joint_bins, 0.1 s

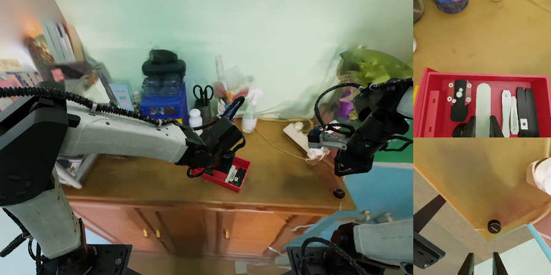R joints -15 78 59 -71 0 -67, 207 -369 123, -1 0 -100, 79 -62 -1, 19. L joints -58 106 66 -17 -19 -27, 280 -40 79, 55 -27 -79, -43 -90 1, 14. Camera -79 -4 555, 69 2 -72, 1 -100 -1

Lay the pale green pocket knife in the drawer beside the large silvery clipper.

128 128 128 128 128 128 50 128 132 126 134 128 128 24
